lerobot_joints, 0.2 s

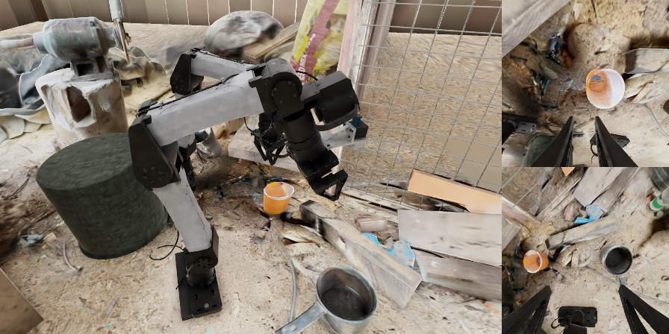R joints -12 77 95 -83 -7 -11, 274 -269 309, 44 3 -90, 2 -100 -2, 95. L joints -37 101 93 -78 1 -58, 265 25 167, 3 -5 -100, 36 -93 6, 31. Camera 1 -685 695, 22 77 -59, 96 -28 0
{"right_j1.pos": -12.2, "right_j2.pos": 76.8, "right_j3.pos": 95.3, "right_j4.pos": -83.3, "right_j5.pos": -6.6, "right_j6.pos": -11.5, "right_grip.pos": 100, "left_j1.pos": -37.1, "left_j2.pos": 101.2, "left_j3.pos": 92.5, "left_j4.pos": -78.4, "left_j5.pos": 1.5, "left_j6.pos": -58.4, "left_grip.pos": 32}

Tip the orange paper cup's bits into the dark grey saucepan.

{"right_j1.pos": -12.2, "right_j2.pos": 76.8, "right_j3.pos": 95.3, "right_j4.pos": -83.3, "right_j5.pos": -6.6, "right_j6.pos": -11.5, "right_grip.pos": 100, "left_j1.pos": -38.3, "left_j2.pos": 102.5, "left_j3.pos": 90.8, "left_j4.pos": -76.4, "left_j5.pos": 0.3, "left_j6.pos": -61.5, "left_grip.pos": 32}
